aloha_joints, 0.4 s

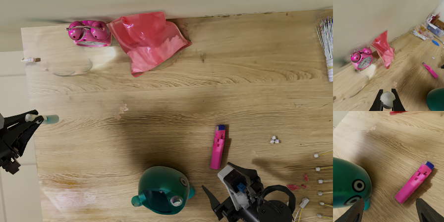R joints 18 83 36 -2 -26 -3, 256 -5 80, 28 68 -67, 76 -59 -28, 77. L joints 31 91 76 -62 62 59, 323 372 230, 70 -54 -47, -48 -84 26, 13. Camera 480 134 809, -14 2 -99, 24 -97 -5
[0.543, 1.590, 1.328, -1.089, 1.074, 1.028, 0.15, 0.312, 1.445, 0.636, -0.038, -0.445, -0.057, 0.84]

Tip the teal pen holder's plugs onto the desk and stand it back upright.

[0.543, 1.590, 1.328, -1.089, 1.074, 1.028, 0.00, 0.261, 1.378, 0.442, 0.296, -0.743, -0.234, 0.87]
